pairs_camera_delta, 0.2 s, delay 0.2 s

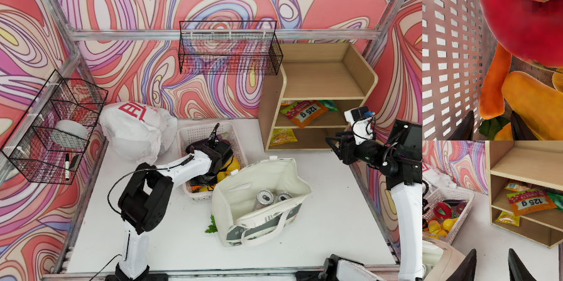R 364 -7 700, -39 -34 85, 90 -33 28, 34. L -52 157 927, -28 36 89, 95 1 30, 40. Camera 872, -1 -65 -76

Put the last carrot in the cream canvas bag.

R: position x=+0 y=+0 z=+0 grip=+1 | L: position x=-7 y=+17 z=+24 rotation rx=+0.3 ry=+1.0 rz=-0.3 grip=+1
